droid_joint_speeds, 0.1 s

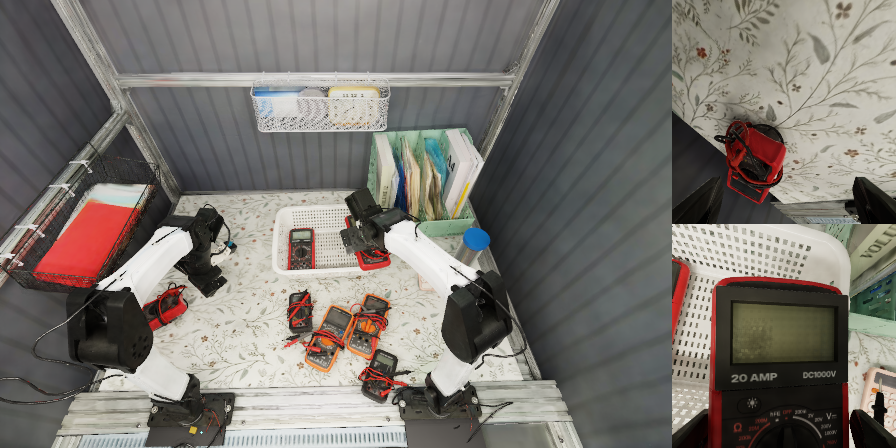R joints 27 97 84 -48 16 10, 393 -149 175, 54 -2 -84, 19 -97 15, 87. L joints -7 95 77 -74 -20 30, 290 321 126, 1 32 -95, -61 -75 -26, 87. Camera -119 -49 873, 63 -1 -78, -3 -100 0

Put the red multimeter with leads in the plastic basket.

[0.05, 0.71, 0.77, -0.34, 0.07, 0.25, 0.46, 0.30, -0.10, -0.23, 0.13, -0.07, 0.50, 0.00]
